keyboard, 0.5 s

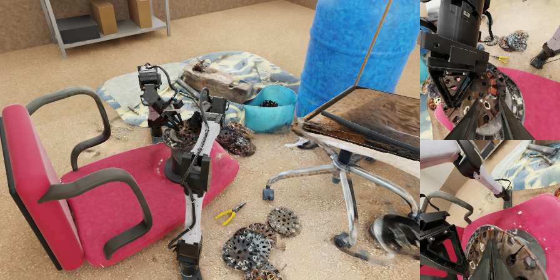R -89 777 1088, -67 40 63, 70 62 35, 0. L -129 763 1033, 67 68 -30, -49 10 -87, 30. Camera 1112, 0 63 78, 100 0 0

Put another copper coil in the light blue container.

L> d8 f2 s13 q1
